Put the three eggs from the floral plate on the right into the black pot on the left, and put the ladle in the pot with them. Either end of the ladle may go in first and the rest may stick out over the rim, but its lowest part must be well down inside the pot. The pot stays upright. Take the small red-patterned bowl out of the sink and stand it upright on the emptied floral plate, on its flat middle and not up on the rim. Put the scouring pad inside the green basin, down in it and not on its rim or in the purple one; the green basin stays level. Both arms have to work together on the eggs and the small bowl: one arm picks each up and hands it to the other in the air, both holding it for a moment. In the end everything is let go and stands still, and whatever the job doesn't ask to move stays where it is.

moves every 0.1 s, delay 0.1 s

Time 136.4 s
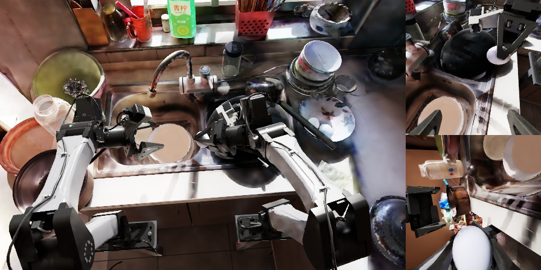C563 R498672334414550509549587491041 L476663334588542520524496403080

L549498487506510492500
L531496495503503494500
L515494499502500495500
L505492500502498497500
L502496496
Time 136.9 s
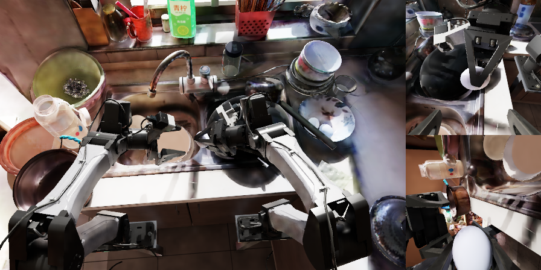C563 R498672334414550509549587491041 L488663333592536514515500401080

L502498494
L501499492
L501500492
L501500491
L501500491
L501500491
L501500491
L501500491
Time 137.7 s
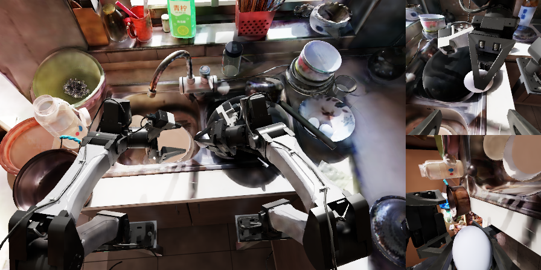C563 R498672334414550509549587491041 L488663333592536515516500401080

L501500493
L502501495
L501501498
L501501498
hold
